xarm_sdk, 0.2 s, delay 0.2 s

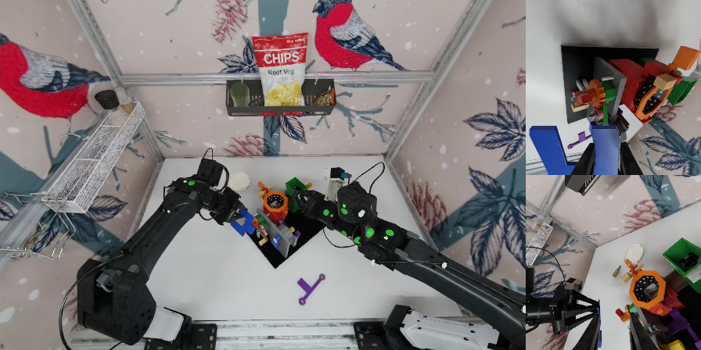R 310 -47 282, 75 57 -34, 20 -69 -70, 28. L 320 133 179, 22 -54 -81, 64 -55 54, 22. Camera -51 62 798, 65 0 -76, -1 -100 -1
right.set_servo_cartesian([309.6, -47.4, 282.2, -116.2, -39.2, -35.7])
right.set_gripper_position(265)
left.set_servo_cartesian([319.8, 132.5, 178.6, 146.5, 12.8, 41.0])
left.set_gripper_position(207)

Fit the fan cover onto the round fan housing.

right.set_servo_cartesian([308.9, -47.5, 270.6, -119.0, -39.5, -33.9])
right.set_gripper_position(275)
left.set_servo_cartesian([354.3, 80.8, 203.5, 145.4, 26.6, 50.3])
left.set_gripper_position(0)
